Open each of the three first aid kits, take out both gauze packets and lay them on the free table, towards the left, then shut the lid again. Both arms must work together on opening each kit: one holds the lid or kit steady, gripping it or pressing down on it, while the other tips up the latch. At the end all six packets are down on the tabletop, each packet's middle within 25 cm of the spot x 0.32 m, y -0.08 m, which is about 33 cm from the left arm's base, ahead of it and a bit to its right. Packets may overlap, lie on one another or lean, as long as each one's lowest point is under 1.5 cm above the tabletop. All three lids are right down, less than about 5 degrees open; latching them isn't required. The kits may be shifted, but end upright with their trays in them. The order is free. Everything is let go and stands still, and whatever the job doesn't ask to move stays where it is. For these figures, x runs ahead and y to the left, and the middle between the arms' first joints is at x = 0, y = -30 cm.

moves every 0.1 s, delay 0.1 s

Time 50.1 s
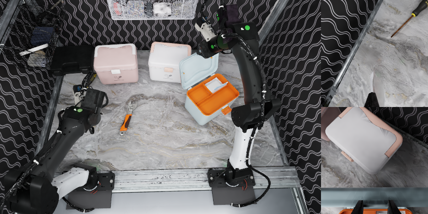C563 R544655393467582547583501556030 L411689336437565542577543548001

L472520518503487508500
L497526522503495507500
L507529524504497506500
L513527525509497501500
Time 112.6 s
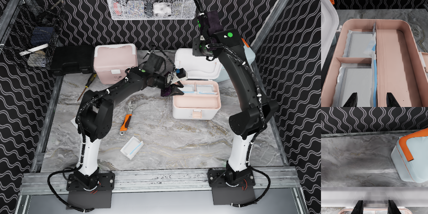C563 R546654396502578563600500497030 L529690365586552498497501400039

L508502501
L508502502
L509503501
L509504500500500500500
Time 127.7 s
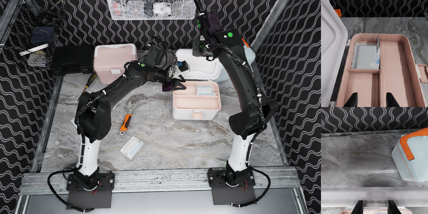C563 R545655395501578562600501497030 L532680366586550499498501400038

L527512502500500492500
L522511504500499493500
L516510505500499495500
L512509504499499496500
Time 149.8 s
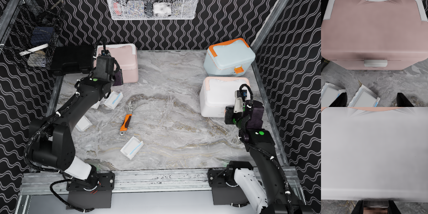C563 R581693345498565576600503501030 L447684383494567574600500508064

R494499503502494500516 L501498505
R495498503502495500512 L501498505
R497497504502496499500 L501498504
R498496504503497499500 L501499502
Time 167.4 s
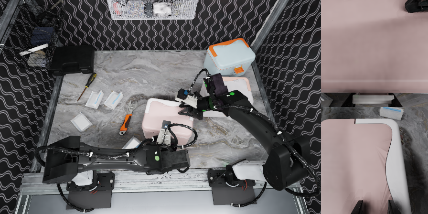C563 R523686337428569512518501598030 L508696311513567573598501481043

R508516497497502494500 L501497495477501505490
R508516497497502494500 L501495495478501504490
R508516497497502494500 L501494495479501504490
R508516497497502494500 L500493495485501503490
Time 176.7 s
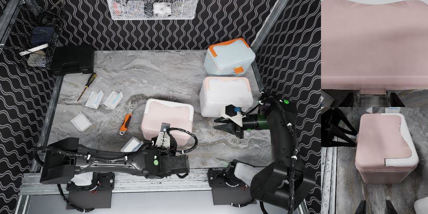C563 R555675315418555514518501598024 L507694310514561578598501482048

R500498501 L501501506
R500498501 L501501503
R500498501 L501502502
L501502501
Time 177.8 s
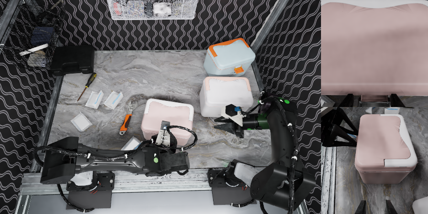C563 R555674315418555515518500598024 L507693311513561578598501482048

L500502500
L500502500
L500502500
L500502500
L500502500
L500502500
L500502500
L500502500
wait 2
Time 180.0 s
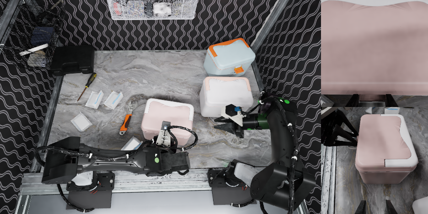C563 R555674315418555515518500598024 L508694312513561578598502482034

L500500500500500500494
L500500500500500500494
L500500500500500500495
L500500500500500500495
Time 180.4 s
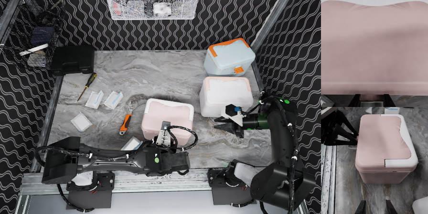C563 R555674315418555515518500598024 L508694312513561578598502482031

L500499500500500500507
hold
hold
hold
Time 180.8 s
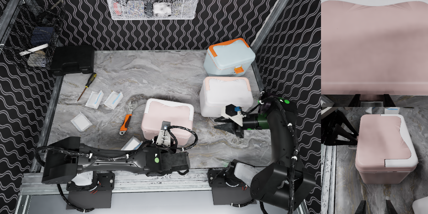C563 R555674315418555515518500598024 L508694312513561578598502482031

L500496500
L501491500499500501500
L501481501
L501473502
L500463506499500502500
L499455510
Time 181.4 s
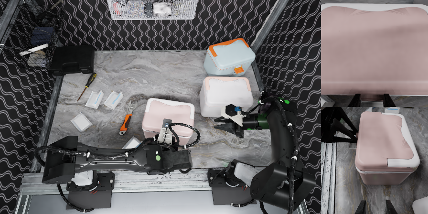C563 R555674315418555515518500598024 L509689312512562577599501483031

L499448517499501502500
L498447522498502503500
R484507500500499500500 L499451526498502503500
R468513500500498501500 L501457528498502503500
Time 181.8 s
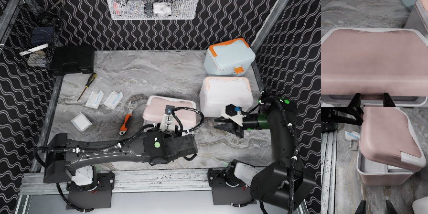C563 R555674315418555515518499598024 L511673318512563577599501484031

R451524501 L502470526498502503500
R446530509498504502500 L502478523498502503500
R452535520498508502500 L501485518499502503500
R461536530499511501500 L501489514
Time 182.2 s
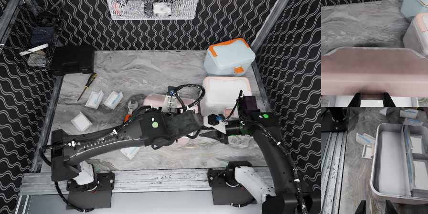C563 R539682308417555505506500600024 L512662327511565575599501484031

R474531535501513501500 L500493509
R482526533503512501500 L500495506
R489520528504510501500 L500497505
R494517522505507500500 L500497504
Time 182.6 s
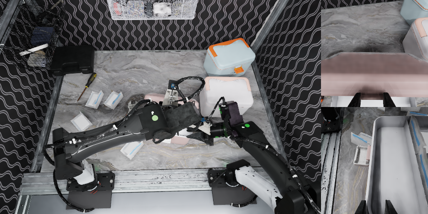C563 R530692312416555507511504599024 L512660330511565575599502483031

R498517516504506499500 L500497504
R500520512503505498500 L500498503
R501523508501504497500 L500498503
R502526506500504496500 L499498503
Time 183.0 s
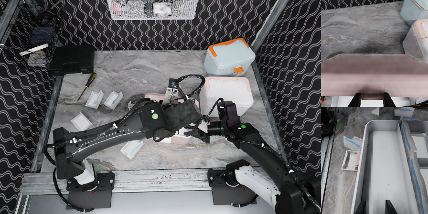C563 R528693316415551511513500599024 L512660331511565575599502483031

R504525504499504495500 L500496506499501501500
R504524503498504494500 L501495510
R505524502497504493500 L503492518
R506524501496505493500 L504491524
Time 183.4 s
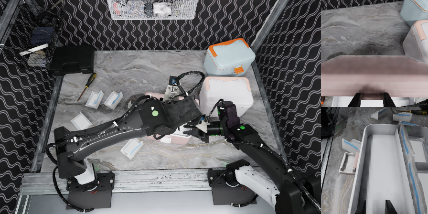C563 R528693316413548512512498599024 L513658333511566574599502483031

R506524501496505493500 L505490531
R506524501496505493500 L506491535499501501500
R506524501496504493500 L507494539
R506524501497504493500 L508496541498501502500
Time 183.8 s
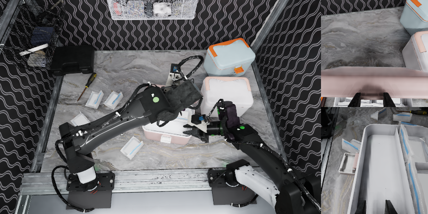C563 R527693316413548512513498599024 L514654343512566574599501484031

R506524501496504493500 L509501545497502502500
R506524501496505493500 L510504550497502502500
R506524501496505493500 L508506538497502501500
R506524500496505493500 L506507524498502501500
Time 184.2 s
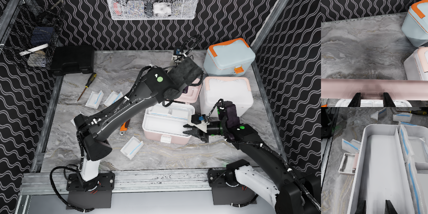C563 R527693317413548512513498599024 L517654359511567573599502484031

R510513501496504493500 L503505509498502501500
R513501502496504493500 L502504504
R515491503496504493500 L502504503
R516481504498504494500 L502503502
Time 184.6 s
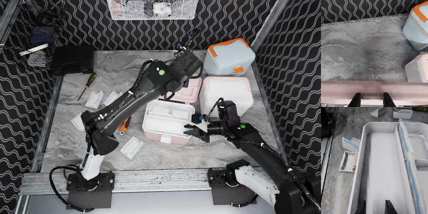C563 R529692316415551511514501599024 L517654363511568573599502484031

R520476509500502496500 L502503501
R525476513501501497500 L502503501
R531480515500500498511 L502503501
R532484514499497499511 L502503501
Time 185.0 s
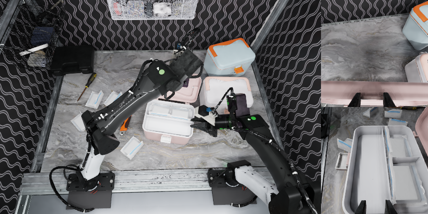C563 R536683322417554516519500598026 L517654364511568572599502484031

R522491510499496499511 L502503501
R511495508500495500505 L502503501
R496504503500495500500 L502503500
R489508505500497501500 L501503500
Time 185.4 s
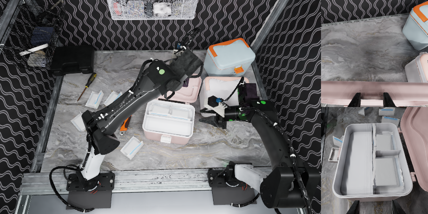C563 R543680327418555515519501598038 L517654364511568572599502484031

R487509507 L501503500
R487512508 L501503500
R492511508 L501503499
R496509507 L501503500
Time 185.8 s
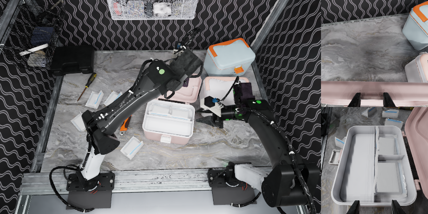C563 R540681327417554513515501599038 L518654364511568572599502484031

R499508507 L501503500
R499508505 L501503499
R499509504 L501503499
R500509503 L501503499
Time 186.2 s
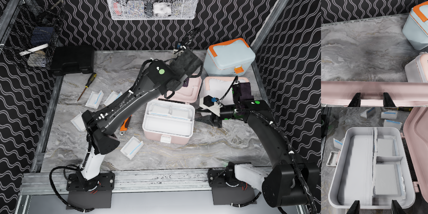C563 R539681328416553514516500599038 L518654364511568572599502484031

R500509503 L501503499
R500509503 L501503500
R500509503 L501503499
R500509503 L501503499
R500509503 L501503499
R500509503 L501503500
R500508502 L501503499
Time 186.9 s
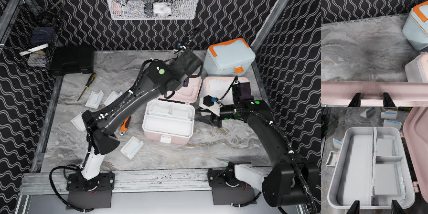C563 R539681328416553513516501599038 L518654364511568572599502483031

R500505502 L501503499
R500503502 L501503499
R500502502 L501502499
R500502501 L501503499
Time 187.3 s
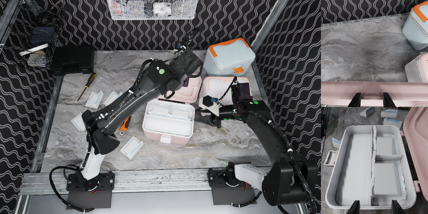C563 R539683328416553513517501599038 L518654364511568572599502483031

R501502501 L501502499
R501502501 L501502499
R501502501 L501502499
R501502500 L501503499
R501502501 L501502499
R501502501 L501503499
R501502501 L501502499
R501502501 L501503499
R491508502 L501502500
R480513504 L501501500500500500500
R474515505
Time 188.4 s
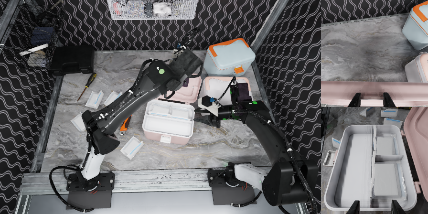C563 R537684328417554512516502599038 L518654364511568572599502483031

R476512510
R485505513502504500500
R488504514502504501500
R489504512503504501500
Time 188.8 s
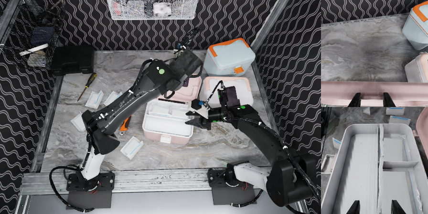C563 R530689328417555510514503599038 L518654364511568572599502483031

R488505509502502501500
R491503508502502500500
R493501509502502500500
R493501508503502500500
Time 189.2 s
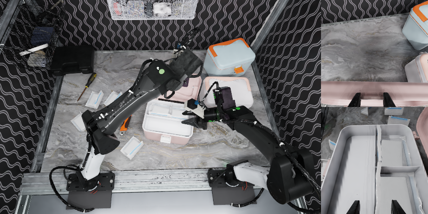C563 R526691329417555511515504599038 L518654364511568572599502483031

R492502506
R492503506
R492503507
R494501507
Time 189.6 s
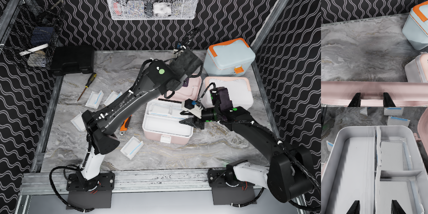C563 R524692330417555511516503599038 L518654364511568572599502483031

R497500506
R499499505
R499499504
R499499503
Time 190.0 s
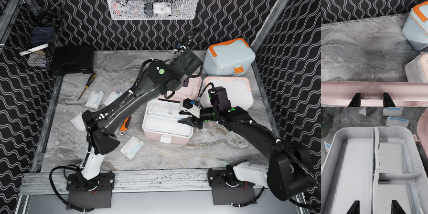C563 R523692330417555512516503599038 L518655364511568572599502483031

R500500503
R500500503
R500500503
R500499503
R500499503
R500500502
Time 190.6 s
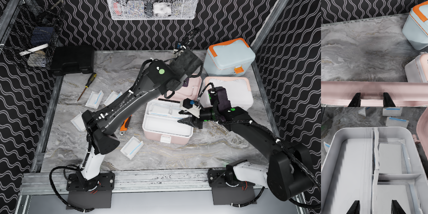C563 R523692331417554512516502599038 L518655364511568572599502483031

R500500502
hold
R500499502
R500499502
hold
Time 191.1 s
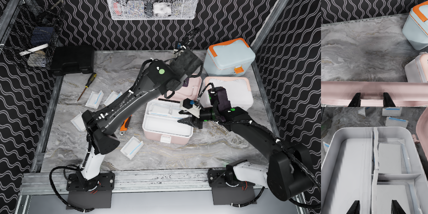C563 R523692331417554513517502599038 L518655364511568572599502483031

hold
hold
hold
R500500500
R500500499500500500495
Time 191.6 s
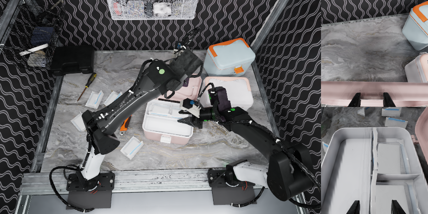C563 R523692331417554513517501599038 L518655364511568572599502483031

R500500499500500500495
R500499499500500500494
R500499499500500500494
R500499500500500500494
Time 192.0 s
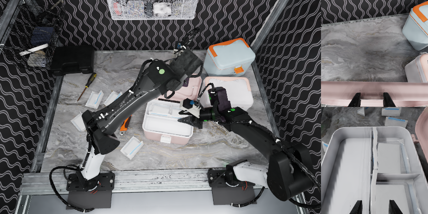C563 R523692331417555513517501599031 L518655364511568572599502483031

R500499500500500500494
R500499500500500500494
R500499499500500500494
R500499499500500500494
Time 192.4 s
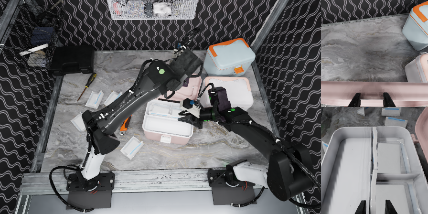C563 R523692331417555513517501599023 L518655364511568572599502483031

R500499499500500500494
R500499499500499500494
R500499499500499500494
R500499499500499500494
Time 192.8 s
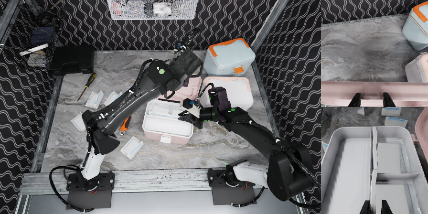C563 R523692331417555514517502599014 L518655364511568572599502483031

R500499499500499500495
R500499499500499500495
R500499499500500500495
R500499500500500500495
